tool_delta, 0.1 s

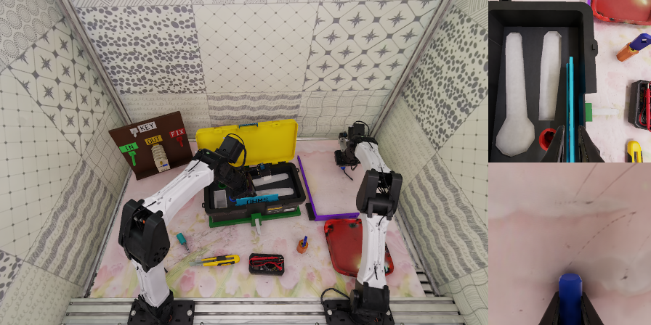R 429 880 690, 7 92 38, 100 -8 1, 20. L 14 715 438, 57 82 5, 12 -2 -99, 16. Camera 895, -2 78 62, 100 2 0

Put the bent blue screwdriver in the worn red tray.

R508502475499504500480 L489503491504500490526
